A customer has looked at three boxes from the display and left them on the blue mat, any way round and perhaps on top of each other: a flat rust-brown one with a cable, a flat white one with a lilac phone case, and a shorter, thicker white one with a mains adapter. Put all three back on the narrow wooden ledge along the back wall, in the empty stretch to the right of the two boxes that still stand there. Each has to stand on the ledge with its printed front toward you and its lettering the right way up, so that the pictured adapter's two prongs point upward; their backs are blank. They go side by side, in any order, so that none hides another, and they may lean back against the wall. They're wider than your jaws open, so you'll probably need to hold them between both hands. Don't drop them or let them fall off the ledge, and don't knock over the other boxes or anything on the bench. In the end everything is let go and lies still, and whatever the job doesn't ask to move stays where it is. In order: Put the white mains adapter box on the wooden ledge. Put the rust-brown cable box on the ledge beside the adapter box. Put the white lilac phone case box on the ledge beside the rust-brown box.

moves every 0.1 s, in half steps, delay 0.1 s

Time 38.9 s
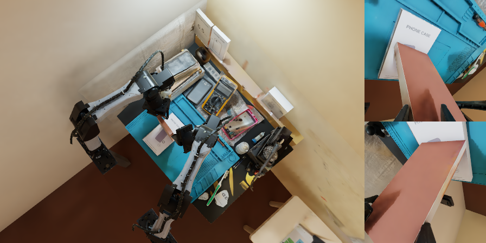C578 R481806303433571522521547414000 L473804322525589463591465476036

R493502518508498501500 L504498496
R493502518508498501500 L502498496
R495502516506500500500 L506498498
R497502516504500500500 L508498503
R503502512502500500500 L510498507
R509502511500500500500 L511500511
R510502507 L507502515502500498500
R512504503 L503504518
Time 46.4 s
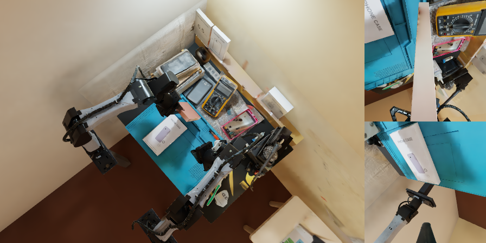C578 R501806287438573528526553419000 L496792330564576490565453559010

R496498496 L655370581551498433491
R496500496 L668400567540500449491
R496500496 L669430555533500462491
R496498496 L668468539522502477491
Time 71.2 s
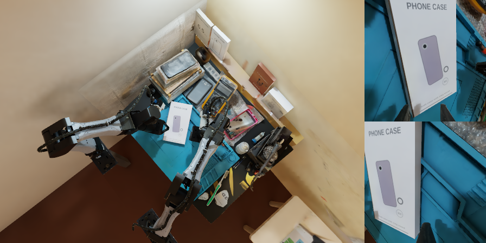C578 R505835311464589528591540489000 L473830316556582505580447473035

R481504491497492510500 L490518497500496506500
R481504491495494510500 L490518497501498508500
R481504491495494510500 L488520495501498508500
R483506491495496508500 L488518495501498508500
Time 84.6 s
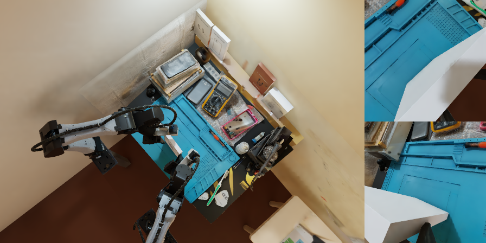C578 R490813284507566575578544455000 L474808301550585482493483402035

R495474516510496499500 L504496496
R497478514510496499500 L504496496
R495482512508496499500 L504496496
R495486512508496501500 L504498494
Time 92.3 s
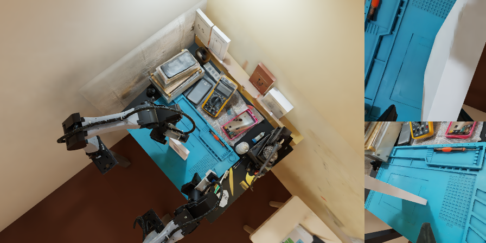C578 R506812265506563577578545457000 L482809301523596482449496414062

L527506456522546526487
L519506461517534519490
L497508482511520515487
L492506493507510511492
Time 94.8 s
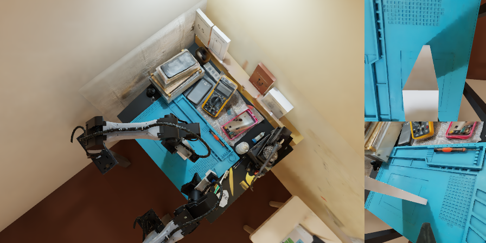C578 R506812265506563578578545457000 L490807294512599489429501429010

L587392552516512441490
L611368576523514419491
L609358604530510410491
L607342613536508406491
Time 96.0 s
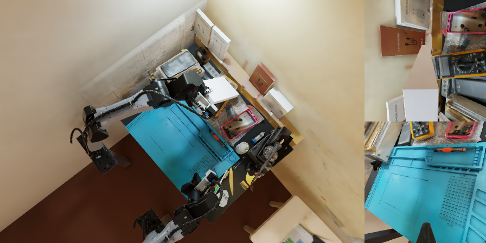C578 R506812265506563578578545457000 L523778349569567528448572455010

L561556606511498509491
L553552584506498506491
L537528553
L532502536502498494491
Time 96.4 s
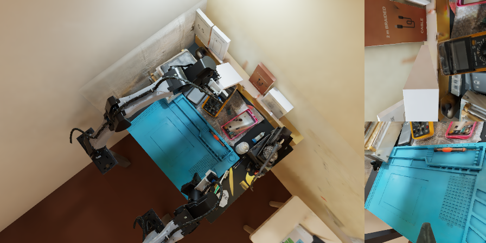C578 R506812265506563578578545457000 L530789361563572530443569456010

L519482519503500490491
L513474513503500488491
L509476511503500488491
L509476511503500488491
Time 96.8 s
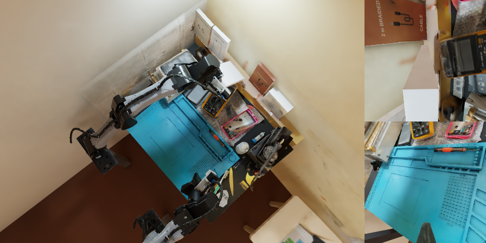C578 R506812265506563578578545457000 L532790362563572531443569456010

L509476511503500488491
L509476511503500488491
L507478509503500490491
L508482505501500492491
L506486500500500494491
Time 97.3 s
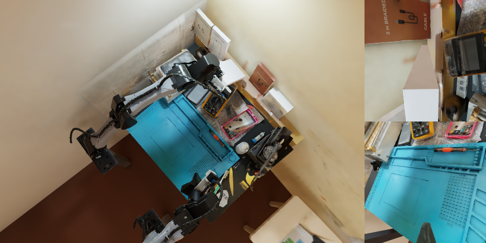C578 R506812265506563578578545457000 L532789363564569532445571457010

L504488496
L502490498
L500492498
L498494496
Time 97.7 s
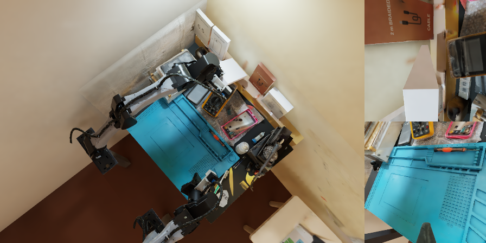C578 R506812265506563578578545457000 L533788363566569532445572457010

L498494498
L498496498
L498496498
L498496498
L498496498
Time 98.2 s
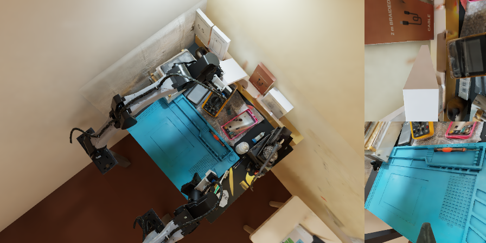C578 R506812265506563578578545457000 L533788363565569532446572456010

L498496498
L498494498
L498494498
L500494498
hold
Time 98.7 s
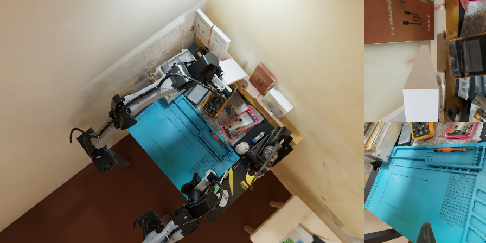C578 R506812265506563578578545457000 L533788363566568532446572456010

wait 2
L502510504498500502491
L504518506
L509538515496500506491
L514558523493500508491
L518574529491498509491
L516596533489498515491
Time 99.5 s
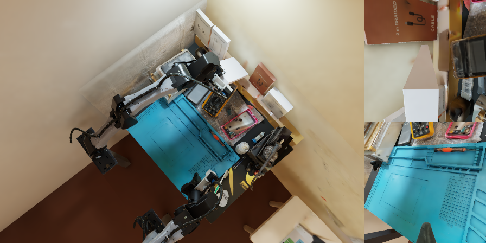C578 R506812265506563578578545457000 L535787365567567532447573457010

L512600531489498517491
L510592527489498515491
L507572518491500511491
L505556512493500510491
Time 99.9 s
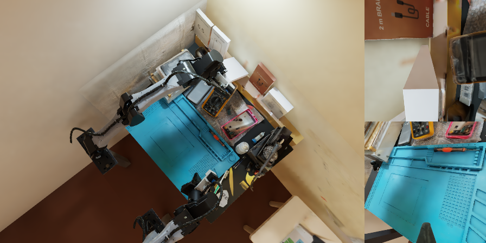C578 R506812265506563578578545457000 L537796369564570531445570454010

L505542510496500506514
L507534513498500504507
L521516521506500494520
L538496533513500483512
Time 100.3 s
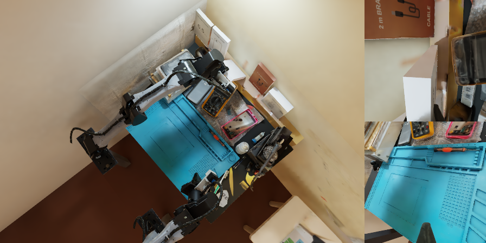C578 R506812265506563578578545457000 L538794370565569532447572455023

L540486537517500479519
L536484534520500477512
L530480532522498477520
L524454532526498474514
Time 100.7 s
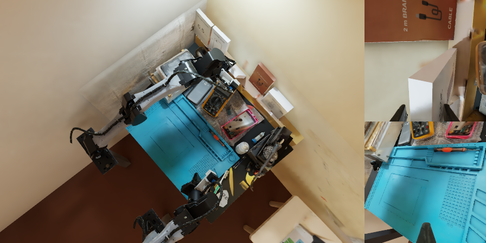C578 R506812265506563578578545457000 L543794373572560536454579459049

L528420536534498464518
L532408538537498462512
L531424540536498464513
L533442542534498466508
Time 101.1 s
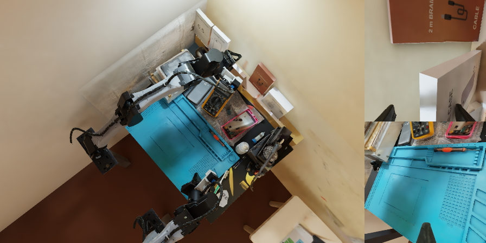C578 R506812265506563578578545457000 L548783376581541542469591471070

L535474546530496472508
L539494551528496478505
L537522551519496487500
L535554548512496499500
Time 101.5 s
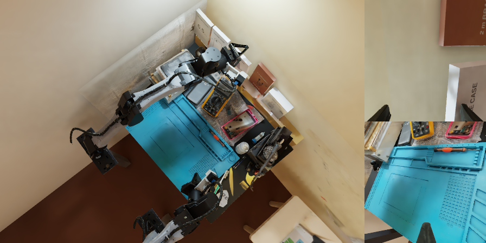C578 R506812265506563578578545457000 L553772380587520546486598484079

L523568540506496506500
L516564531503496508500
L509560523499496510500
L507558520499496512500
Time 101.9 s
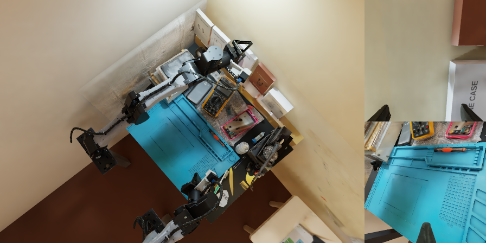C578 R506812265506563578578545457000 L556773383587515547489599488079

L505564520497496512500
L507572520497496514500
L507578520497496516500
L507578520497496516500
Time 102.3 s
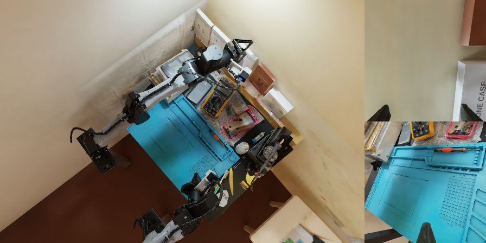C578 R506812265506563578578545457000 L556774383587515547489599488079

L505570518497496514500
L499544514497496510500
L497514508
L498508506
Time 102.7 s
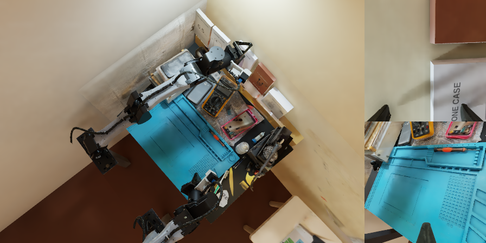C578 R506812265506563578578545457000 L556780384586520547484598487079

L498504504
hold
hold
hold
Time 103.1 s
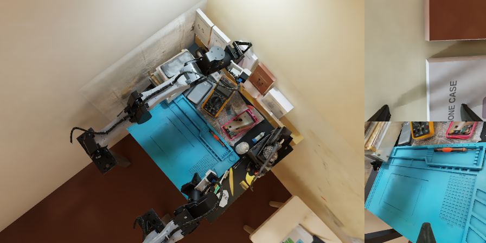C578 R506812265506563578578545457000 L556781385585521548484598487079

hold
L498496498
L496490496
L489472491500500498510
L483454485500500498510
L475434478502500494509
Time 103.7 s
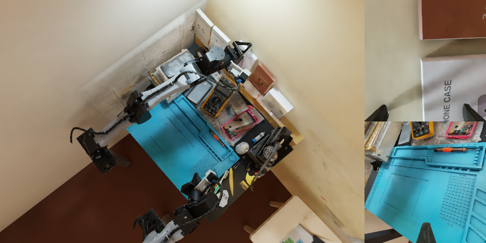C578 R506812265506563578578545457000 L555785385584525548480597485089

L468404470505502488500
L457378459509502485500
L449354452511502479500
L441358446512502477500
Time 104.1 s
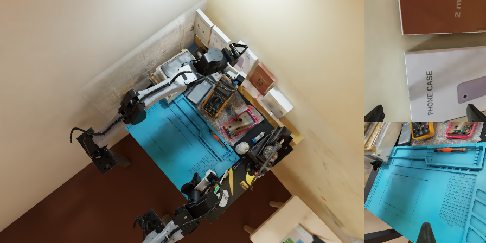C578 R506812265506563578578545457000 L550782382583528548477596483092

L438372442511504479500
L432394437509504481500
L428406437509504483500
L420416435507504482500
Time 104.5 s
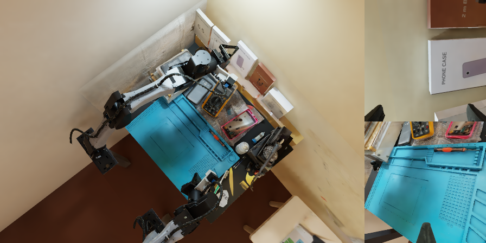C578 R506812265506563578578545457000 L538774375583526549479596484092

L412418434509504483500
L408426432507504482500
L408434432507506484500
L428442445507504484500
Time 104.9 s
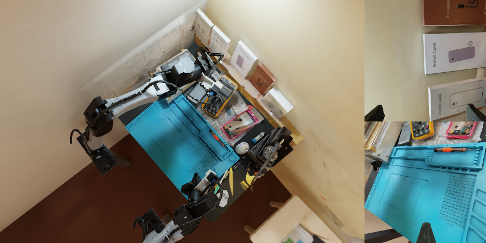C578 R506812265506563578578545457000 L523772366583526549479596484092

L447452458505504486500
L472456474505504488500
L487462483505504490500
L493460487505504490500
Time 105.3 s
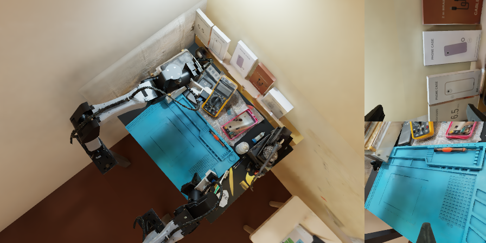C578 R506812265506563578578545457000 L517771363583525549480597485092

L495458488505504488500
L495458486505504488500
L495458486505504490500
L495460486505504490500
L499468488503504492500
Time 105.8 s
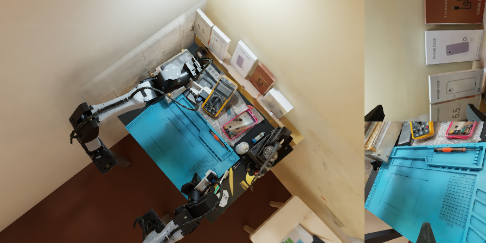C578 R506812265506563578578545457000 L516767362584521549483598486092

L501484492502504494500
L504500494
L504506496
L502508498
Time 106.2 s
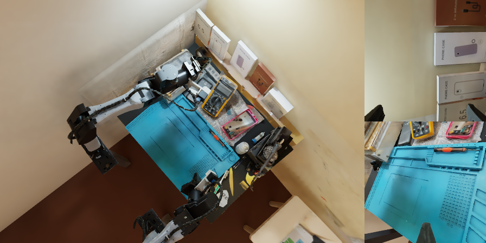C578 R506812265506563578578545457000 L516765361585519548485598488092

L502506500
L502506500
L502506500
L502506500
L500506502
L500506502
L500506502
L502504500
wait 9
R500500500500500500540
R500500500500500500540
R500500500500500500540
R500500500500500500540
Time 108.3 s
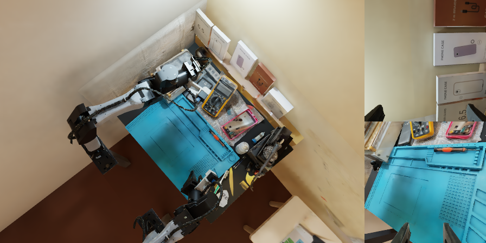C578 R506812265506563578578545457056 L516766361585519548485598487092

R500500500500500500540
R500500500500500500527
R500500500500500500511
hold
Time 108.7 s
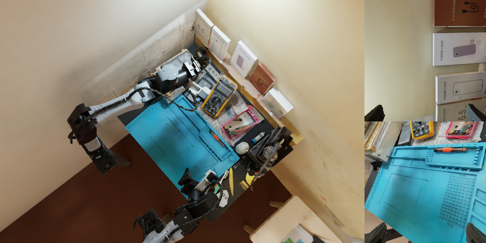C578 R506812265506563578578545457092 L516766361585520548485598487092

hold
hold
hold
hold
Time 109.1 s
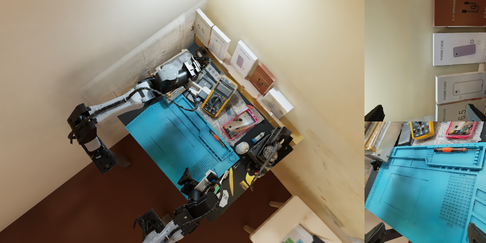C578 R506812265506563578578545457092 L516766361585520548485598487092

hold
hold
hold
hold
